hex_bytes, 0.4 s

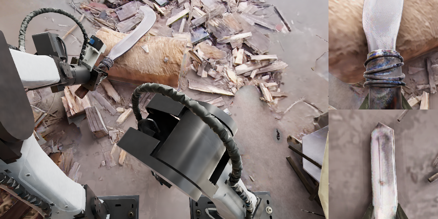R 8 711 96, -9 96 27, 94 -1 35, 25. L -198 577 352, 36 77 53, 84 -1 -55, 29. Camera 725, 2 93 36, 100 -2 0

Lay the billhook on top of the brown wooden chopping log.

800800800800800800FFF8027FA7F9800800800FFF
